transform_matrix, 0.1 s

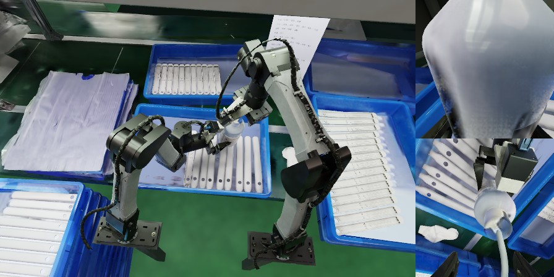R 325 -97 295, 16 10 -98, 78 59 19, 59. L 357 -51 138, 44 -90 -8, -89 -41 -19, 70. Camera -130 -13 874, 53 3 -85, 9 -100 2
right matrix: -0.599 0.784 0.162 0.325 0.800 0.592 0.098 -0.097 -0.019 0.189 -0.982 0.295; gripper: 0.059
left matrix: -0.139 -0.889 0.436 0.357 -0.158 -0.414 -0.896 -0.051 0.978 -0.194 -0.083 0.138; gripper: 0.070

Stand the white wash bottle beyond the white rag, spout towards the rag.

right matrix: -0.680 0.720 0.140 0.328 0.732 0.655 0.188 -0.081 0.044 0.230 -0.972 0.293; gripper: 0.060
left matrix: -0.138 -0.890 0.436 0.357 -0.158 -0.414 -0.896 -0.051 0.978 -0.192 -0.083 0.138; gripper: 0.030
